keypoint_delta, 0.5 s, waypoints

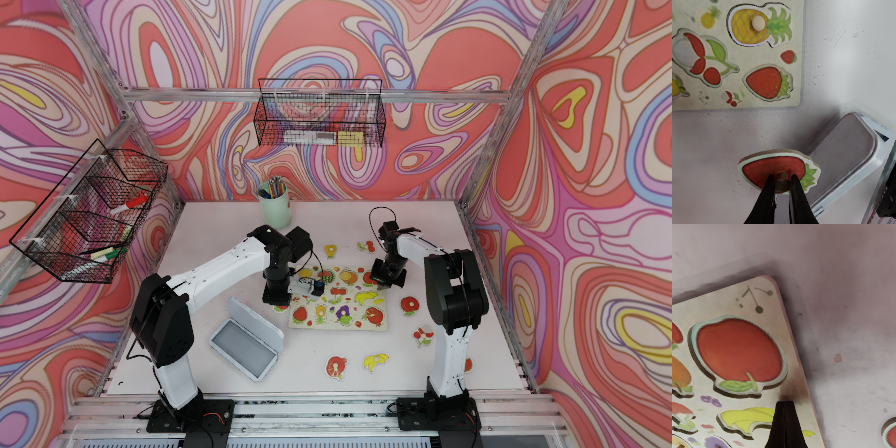R 145 872 477, -19 98 -4, 93 17 -33, 0. L -146 768 377, -4 100 -5, -7 -6 -100, 12. Camera 895, 0 76 65, 100 0 0

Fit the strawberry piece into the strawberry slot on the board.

R500500500500500500500500500 L541584515507499508497498485
